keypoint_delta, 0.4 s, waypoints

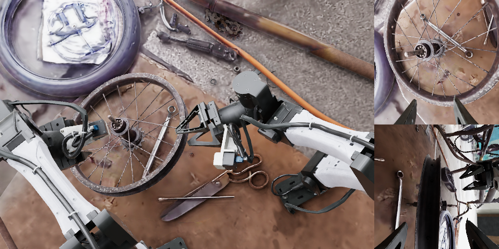R 1 1074 220, -91 26 -33, -33 -92 19, 73. L -227 1041 196, 41 89 20, 32 7 -95, 45. Camera 1231, 0 97 22, 100 0 0

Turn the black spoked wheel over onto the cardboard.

R475516487502501501500513506 L500499499498500506500500497
